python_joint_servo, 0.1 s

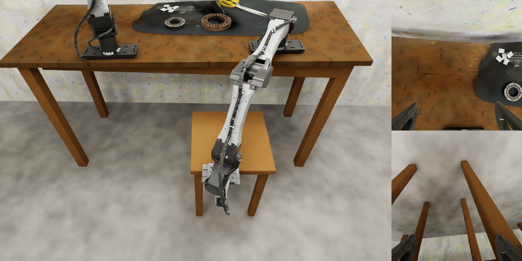R joints 152 191 137 -46 11 -23, -363 -79 -325, 24 8 -97, 6 99 10, 93. L joints 13 77 100 -85 7 10, 273 355 312, 46 -2 -89, 2 -100 3, 93. Camera -881 0 539, 67 0 -75, -2 -100 -2
right.servo_j([2.650, 3.332, 2.387, -0.807, 0.187, -0.403])
right.gripper.move(0.093)
left.servo_j([0.235, 1.351, 1.738, -1.487, 0.120, 0.181])
left.gripper.move(0.093)

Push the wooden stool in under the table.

right.servo_j([2.557, 3.359, 2.357, -0.854, 0.248, -0.323])
